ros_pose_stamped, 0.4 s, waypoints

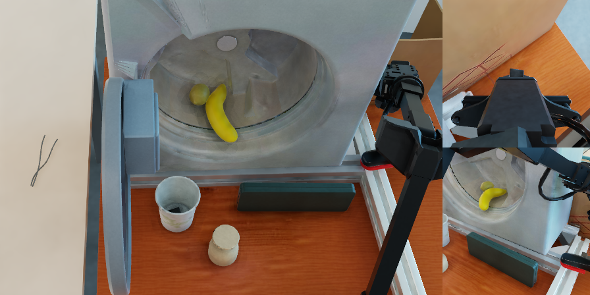R 451 -170 66, 39 -24 -89, -51 -86 1, 18. Camera -207 247 842, 58 -10 -81, -6 -99 9
pose: {position: {x: 0.4511, y: -0.1704, z: 0.0664}, orientation: {x: 0.938, y: -0.255, z: 0.225, w: 0.067}}
gripper: {position: 0.0178}

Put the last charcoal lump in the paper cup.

pose: {position: {x: 0.3326, y: -0.1440, z: 0.1238}, orientation: {x: 0.981, y: -0.058, z: 0.175, w: 0.066}}
gripper: {position: 0.0027}
